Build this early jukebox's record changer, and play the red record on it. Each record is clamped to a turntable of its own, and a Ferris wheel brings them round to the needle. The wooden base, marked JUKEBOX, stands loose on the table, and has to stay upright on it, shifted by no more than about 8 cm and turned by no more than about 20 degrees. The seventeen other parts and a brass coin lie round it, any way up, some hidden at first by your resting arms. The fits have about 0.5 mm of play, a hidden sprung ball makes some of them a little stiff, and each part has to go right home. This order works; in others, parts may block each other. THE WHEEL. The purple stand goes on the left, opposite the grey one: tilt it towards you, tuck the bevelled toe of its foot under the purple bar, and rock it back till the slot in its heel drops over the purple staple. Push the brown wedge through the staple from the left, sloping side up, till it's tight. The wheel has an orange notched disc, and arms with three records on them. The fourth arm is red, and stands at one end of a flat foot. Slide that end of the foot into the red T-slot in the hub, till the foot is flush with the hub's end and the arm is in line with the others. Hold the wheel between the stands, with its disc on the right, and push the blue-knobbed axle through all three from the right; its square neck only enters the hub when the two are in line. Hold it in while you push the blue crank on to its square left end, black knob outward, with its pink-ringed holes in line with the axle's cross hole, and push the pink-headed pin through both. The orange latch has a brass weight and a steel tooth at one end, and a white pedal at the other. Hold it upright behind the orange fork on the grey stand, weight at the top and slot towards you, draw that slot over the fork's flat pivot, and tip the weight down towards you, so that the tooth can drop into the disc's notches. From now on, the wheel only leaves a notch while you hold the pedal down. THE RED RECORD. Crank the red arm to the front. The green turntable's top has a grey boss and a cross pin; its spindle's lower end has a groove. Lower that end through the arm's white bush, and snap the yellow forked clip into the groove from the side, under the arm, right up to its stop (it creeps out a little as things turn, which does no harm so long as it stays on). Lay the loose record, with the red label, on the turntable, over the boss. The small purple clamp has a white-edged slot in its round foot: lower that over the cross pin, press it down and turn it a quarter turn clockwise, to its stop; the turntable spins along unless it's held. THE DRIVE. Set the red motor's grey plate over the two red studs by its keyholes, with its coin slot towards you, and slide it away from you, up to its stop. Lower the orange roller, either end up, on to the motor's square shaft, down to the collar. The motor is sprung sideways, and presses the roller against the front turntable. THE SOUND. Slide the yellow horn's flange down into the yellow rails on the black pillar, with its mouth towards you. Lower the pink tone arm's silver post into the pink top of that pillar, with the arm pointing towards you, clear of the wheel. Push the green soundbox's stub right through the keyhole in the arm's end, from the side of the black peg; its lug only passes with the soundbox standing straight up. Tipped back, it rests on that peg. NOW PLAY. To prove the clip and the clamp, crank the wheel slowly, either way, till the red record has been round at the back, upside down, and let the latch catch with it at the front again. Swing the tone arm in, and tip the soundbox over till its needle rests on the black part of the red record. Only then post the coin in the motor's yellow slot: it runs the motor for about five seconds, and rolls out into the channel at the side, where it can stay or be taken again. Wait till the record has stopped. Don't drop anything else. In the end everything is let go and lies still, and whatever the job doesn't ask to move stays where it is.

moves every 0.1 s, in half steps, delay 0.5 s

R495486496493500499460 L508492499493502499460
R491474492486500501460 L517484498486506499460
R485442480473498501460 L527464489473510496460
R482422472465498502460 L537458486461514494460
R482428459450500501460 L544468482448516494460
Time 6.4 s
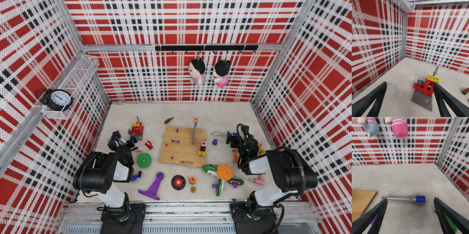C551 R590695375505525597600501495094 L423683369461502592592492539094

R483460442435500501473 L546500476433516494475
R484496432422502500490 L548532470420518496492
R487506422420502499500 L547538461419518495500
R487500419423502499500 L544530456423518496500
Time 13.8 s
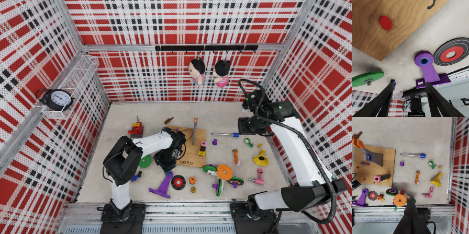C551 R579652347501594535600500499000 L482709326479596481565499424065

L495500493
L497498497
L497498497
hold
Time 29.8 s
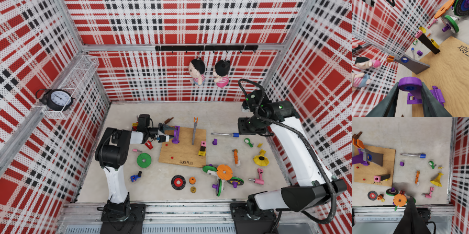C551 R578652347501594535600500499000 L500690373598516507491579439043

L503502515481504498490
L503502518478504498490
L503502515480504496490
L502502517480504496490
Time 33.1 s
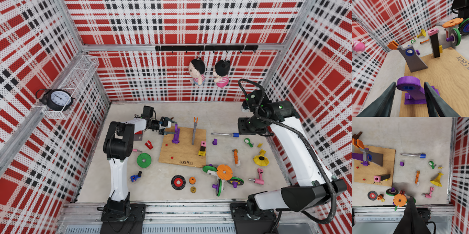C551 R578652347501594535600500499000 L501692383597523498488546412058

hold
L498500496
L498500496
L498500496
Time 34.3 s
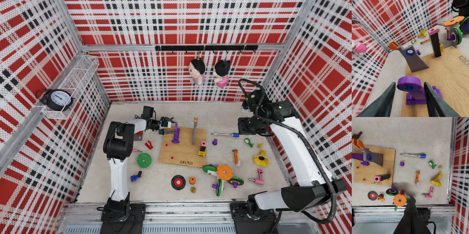C551 R578652347501594535600500499000 L501692383598522499488549413058

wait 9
L484494500
L470492501500498503500
L455494510498492506500
L448494519496484507500
L459502531493474512500
L469514537487466515500
L478530542481458520477
L479536550479452522477
L479536557479450522488
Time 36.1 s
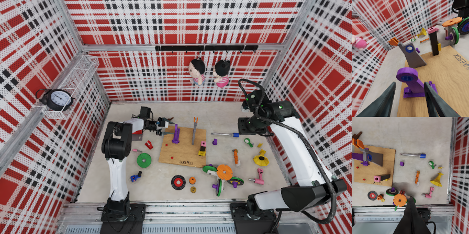C551 R578652347501594535600500499000 L496693383597523501490544411058

L480532562481448523500
L479530566481448523500
L481530567479446522500
L481530570478446521500
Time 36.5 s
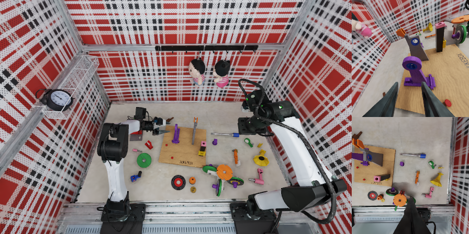C551 R578652347501594535600500499000 L491695385595530512501535406042

L484530573478448518500
L489528576478448518500
L489530582476448517500
L490536562481460513500
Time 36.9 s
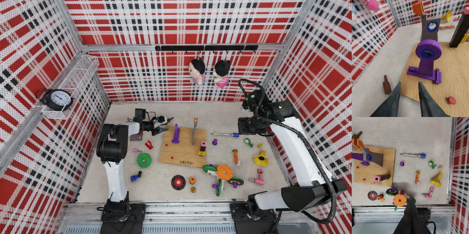C551 R578652347501594535600500499000 L487700392586542528520523405036

L489550551479462513500
L488556542476466514500
L492548548479466513500
L495538540485476511500
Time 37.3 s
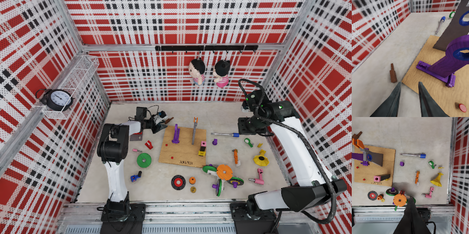C551 R578652347501594535600500499000 L484702400575552541540514409036

L496536533488478511500
L496536530490480510500
L497536532490480510500
L500536531490482510500
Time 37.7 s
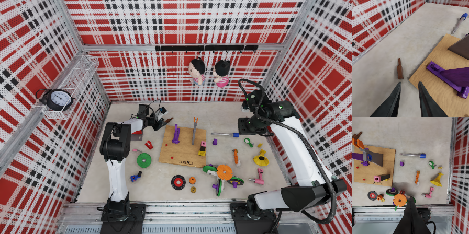C551 R578652347501594535600500499000 L482705406565560547554507416036

L500534531491482511500
L500534531491482511500
L500534526492486509500
L501530521495490509500
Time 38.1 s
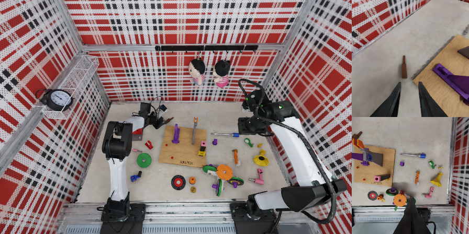C551 R578652347501594535600500499000 L481707409559565549562503422036

L502530517498494509500
L503526515499496507500
L504524517502496507500
L504524517502496507500
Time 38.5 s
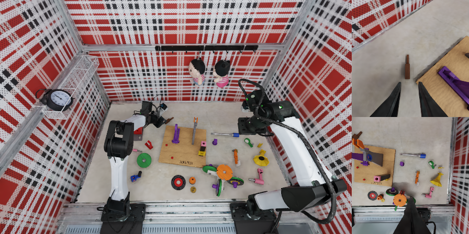C551 R578652347501594535600500499000 L481708412554568549568500426036

L505520512503498505500
L504508511
L501496511
L501490511
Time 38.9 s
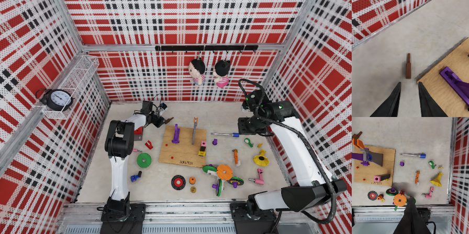C551 R578652347501594535600500499000 L480709412552570549569499428036

L501492508
L500496503
hold
hold
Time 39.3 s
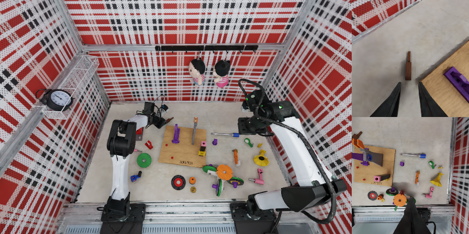C551 R578652347501594535600500499000 L481713413549572549570500429036

hold
hold
hold
hold
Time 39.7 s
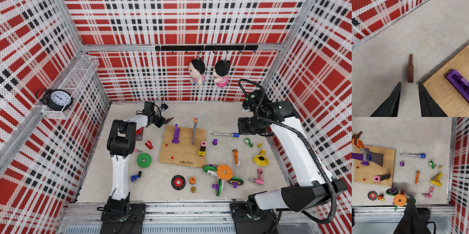C551 R578652347501594535600500499000 L481712414549571551570502429036

L509516508
L517526517497502500500
L522530521
L524530518
L521522512
L517516514
L513512513
L511510512
L511512512
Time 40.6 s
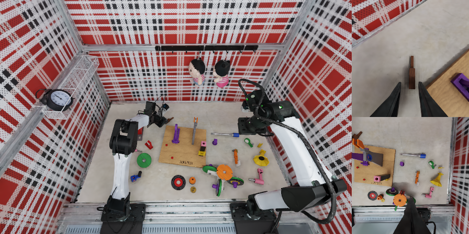C551 R578652347501594535600500499000 L483716417550571550570502428036

L513512513
L513514513
L508510509
L505504507
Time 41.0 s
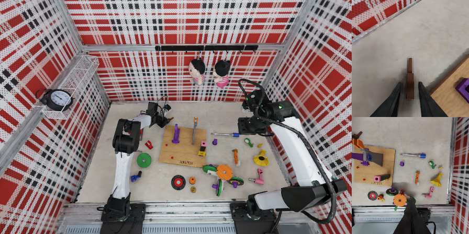C551 R578652347501594535600500499000 L485719418550571549569501427036

L503500505
L503498505
L502498504
L503500503
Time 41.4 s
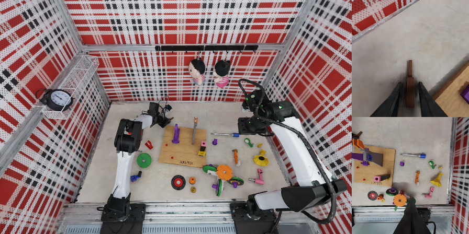C551 R578652347501594535600500499000 L487721420550571549569501427036

hold
hold
hold
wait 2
L500502500499500502464
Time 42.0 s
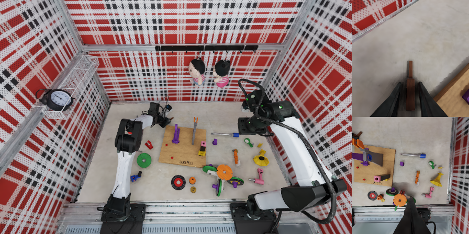C551 R578652347501594535600500499000 L487721420550571549569501428036

L500500500499500502464
L500500500499500502486
L500502497497500500488
L499502494497500500488
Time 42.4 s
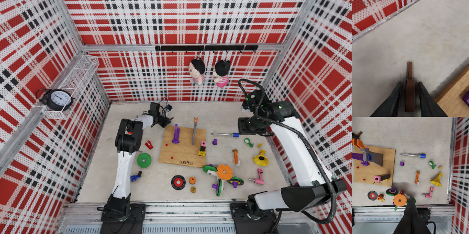C551 R578652347501594535600500499000 L487721420550571550570501428036

L499502494497500500488
L500502497
hold
hold
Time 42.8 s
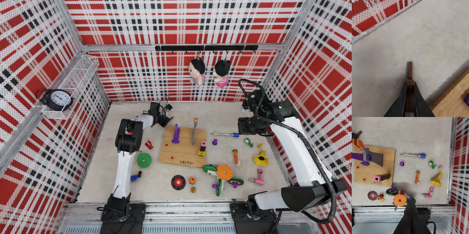C551 R578652347501594535600500499000 L487721421549571550570502428013

hold
L501496498
L500492500
L500484500
L500478500
